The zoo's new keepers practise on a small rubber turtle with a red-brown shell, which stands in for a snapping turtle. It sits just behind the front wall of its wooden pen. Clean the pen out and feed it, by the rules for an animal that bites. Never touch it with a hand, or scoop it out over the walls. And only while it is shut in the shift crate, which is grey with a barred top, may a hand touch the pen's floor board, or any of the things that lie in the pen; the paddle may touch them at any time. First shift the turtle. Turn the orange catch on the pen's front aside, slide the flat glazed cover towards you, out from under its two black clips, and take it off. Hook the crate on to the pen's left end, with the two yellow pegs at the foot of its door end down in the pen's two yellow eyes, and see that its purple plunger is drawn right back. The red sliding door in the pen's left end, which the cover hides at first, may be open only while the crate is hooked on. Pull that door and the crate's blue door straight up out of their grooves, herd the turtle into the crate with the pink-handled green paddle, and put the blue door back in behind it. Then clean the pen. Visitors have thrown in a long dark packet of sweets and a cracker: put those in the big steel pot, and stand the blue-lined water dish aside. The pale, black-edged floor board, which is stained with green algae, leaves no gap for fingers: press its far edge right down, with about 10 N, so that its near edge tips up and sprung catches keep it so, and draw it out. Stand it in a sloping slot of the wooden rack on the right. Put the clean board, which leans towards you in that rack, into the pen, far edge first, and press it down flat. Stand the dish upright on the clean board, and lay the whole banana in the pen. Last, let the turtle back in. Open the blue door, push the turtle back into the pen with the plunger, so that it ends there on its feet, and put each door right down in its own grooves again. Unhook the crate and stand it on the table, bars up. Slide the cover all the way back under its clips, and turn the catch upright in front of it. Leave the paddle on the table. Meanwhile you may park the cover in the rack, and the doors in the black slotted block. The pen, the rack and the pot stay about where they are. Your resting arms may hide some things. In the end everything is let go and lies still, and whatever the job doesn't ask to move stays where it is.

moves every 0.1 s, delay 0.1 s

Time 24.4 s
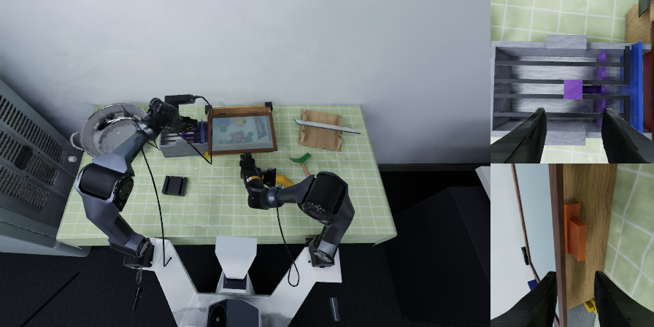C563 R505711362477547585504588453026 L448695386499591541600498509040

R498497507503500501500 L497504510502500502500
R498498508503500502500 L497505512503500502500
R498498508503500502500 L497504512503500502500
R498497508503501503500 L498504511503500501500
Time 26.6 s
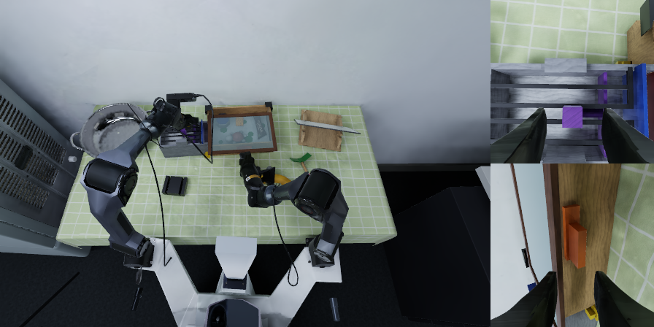C563 R505713365477544586503589455026 L448698391497589546600499508040

R497500516 L499507501
R496504512499499499500 L499513501
R497507508 L498517500
R497508506498499498500 L498518499
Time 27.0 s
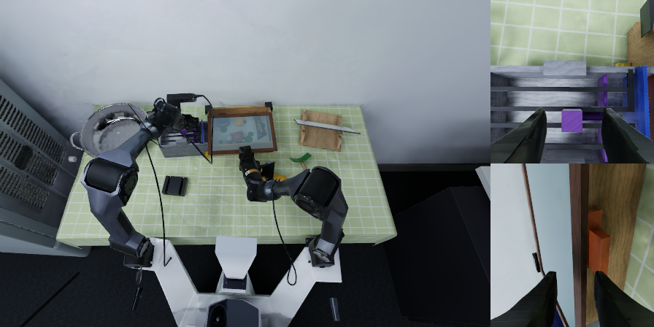C563 R504711371477542588501590457026 L448700392498589546600499507040

R497508504497499498500 L498514499
R497508504497499498500 L498512499
R497508505497498498500 L499511498
R498508506498499498500 L499511498
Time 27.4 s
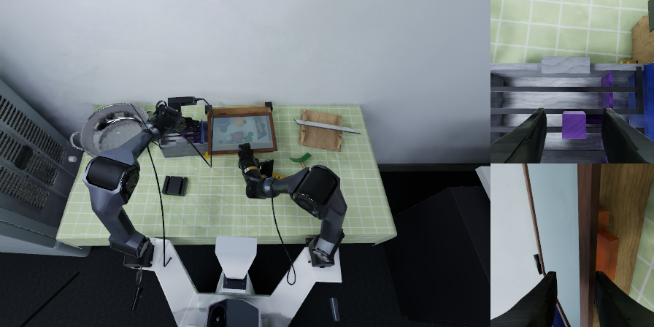C563 R503710373477542588500590457026 L447704392498589546600499507040

R498508507498499498500 L499511498
R497507506498499498500 L499510498
R498507504498498498500 L499507498
R498507501498498498500 L499505497
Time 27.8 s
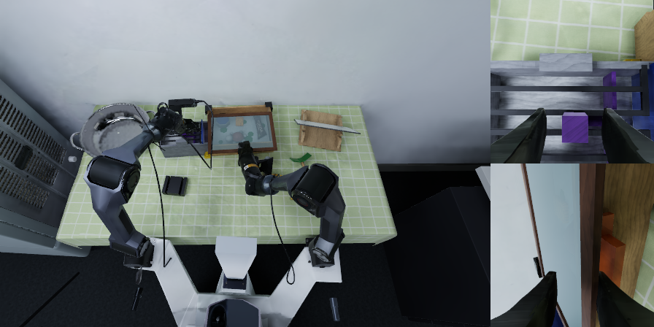C563 R503711375477543587500590456026 L447706392497589546600499507040

R498506500498498498500 L500504497
R499506499 L499503497
R499506499 L499503498
R499506499 L500503497
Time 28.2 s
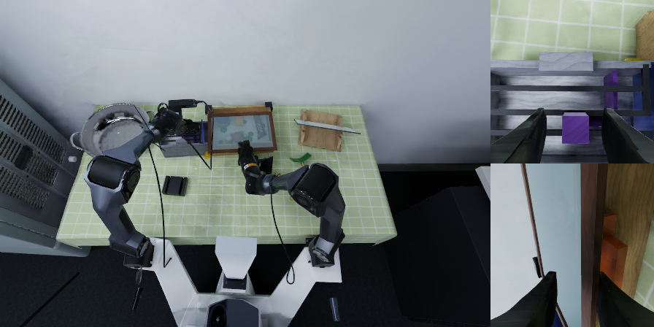C563 R503711375476543587500590456026 L447706392497589546600499508040

R499506499 L500502498
R499505499 L500502499
R500503499
hold
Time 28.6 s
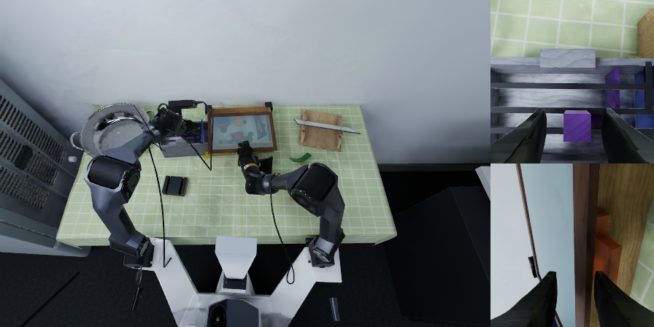C563 R503712375476544586502589455026 L447707392497589546600499508040

hold
hold
L500500500500500500468
L500500500500500500468
L500500500500500500481
